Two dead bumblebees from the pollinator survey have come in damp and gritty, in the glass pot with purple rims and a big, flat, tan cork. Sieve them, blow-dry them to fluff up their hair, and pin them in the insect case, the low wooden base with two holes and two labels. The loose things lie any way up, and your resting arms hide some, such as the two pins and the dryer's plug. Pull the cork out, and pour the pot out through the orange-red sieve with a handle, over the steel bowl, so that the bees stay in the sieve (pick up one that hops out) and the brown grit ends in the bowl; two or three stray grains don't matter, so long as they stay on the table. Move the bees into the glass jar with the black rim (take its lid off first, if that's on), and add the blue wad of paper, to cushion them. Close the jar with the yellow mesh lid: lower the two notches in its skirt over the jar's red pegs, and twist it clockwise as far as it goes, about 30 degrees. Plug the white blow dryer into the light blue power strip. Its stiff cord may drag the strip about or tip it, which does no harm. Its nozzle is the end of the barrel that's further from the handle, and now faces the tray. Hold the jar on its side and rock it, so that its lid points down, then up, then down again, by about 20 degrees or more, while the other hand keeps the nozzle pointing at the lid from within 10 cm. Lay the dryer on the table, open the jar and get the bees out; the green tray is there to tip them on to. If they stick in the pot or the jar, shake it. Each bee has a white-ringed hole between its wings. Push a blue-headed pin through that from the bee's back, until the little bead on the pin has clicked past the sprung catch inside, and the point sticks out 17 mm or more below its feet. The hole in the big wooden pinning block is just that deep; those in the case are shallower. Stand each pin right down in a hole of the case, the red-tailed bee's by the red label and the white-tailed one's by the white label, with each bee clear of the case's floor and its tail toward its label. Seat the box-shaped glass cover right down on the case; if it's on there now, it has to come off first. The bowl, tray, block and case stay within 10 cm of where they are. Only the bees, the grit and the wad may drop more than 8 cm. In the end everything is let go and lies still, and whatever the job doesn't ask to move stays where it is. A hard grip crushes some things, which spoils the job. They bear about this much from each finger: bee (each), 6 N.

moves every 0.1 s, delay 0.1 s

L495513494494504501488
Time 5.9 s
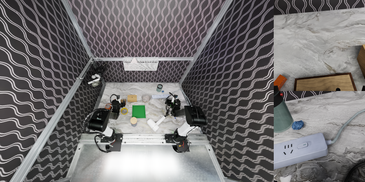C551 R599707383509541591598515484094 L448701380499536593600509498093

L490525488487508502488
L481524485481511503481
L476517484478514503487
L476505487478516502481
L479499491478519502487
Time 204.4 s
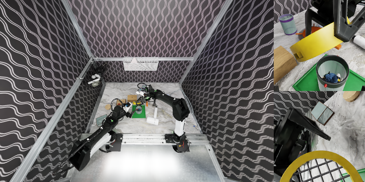C551 R497676352412537470504569572080 L487683345569535563565507424092

R511518496521488502490 L508509491497534503500
R511518497520489502490 L507507492497534498500
R511518497520489501490 L506505494500533492500
R511519497520489501490 L505505497501532487500
R511518497521489501490 L503511500503530482500
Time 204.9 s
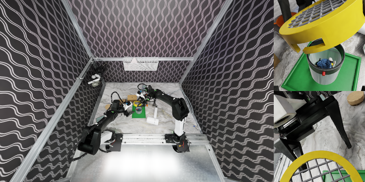C551 R499679352414541469489544589080 L487692347583544534538501407092

R511518497521489501490 L501513505506527477500
R510517497518490501490 L499516504508521477500
R509516495514491500490 L499515503510516479500
R509515494510493499490 L499511502512512482500
R509515494507494499490 L498510501511510485500
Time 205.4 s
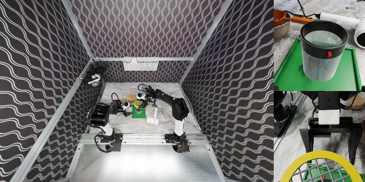C551 R500682352416546471476517596080 L485706350595528514516493402092

R508514493503496498490 L498505499508508488500
R509515492506494499490 L498497497506506491500
R511517491510492499490 L499491496504504493500
R511519490514491500490 L499491496502503494500
R512518490516490500490 L499494495499503495500
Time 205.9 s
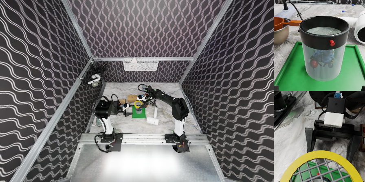C551 R500684352417549472468501595080 L485709351598518511510502401092

R511518490513492500490 L498496493496503496500
R509514492510494500490 L498498493495503496500
R508511492506496500490 L499499494495502497500
R507508492502498500490 L500498496497501498500
R507508492 L500500498
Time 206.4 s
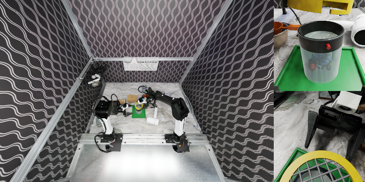C551 R502690352419552473460485591080 L485708350598515509509502400092

R507509492
R508509492
R507507492497500498490
R507506492497500498490
R507505491496500498490
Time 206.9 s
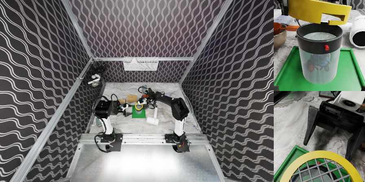C551 R502692352419552474460482590080 L485708350599515508508500400092

R508505492496500498490
R508505491495500498490
R508505491495500498490
R506503491496500498490
R504499494497500499490
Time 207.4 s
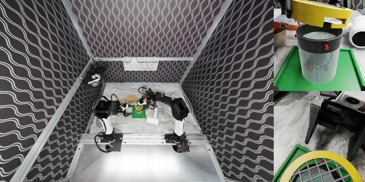C551 R503693351419553473459484590080 L485708350599515508508499400092

R502497496
R501496498
R500497499
hold
hold
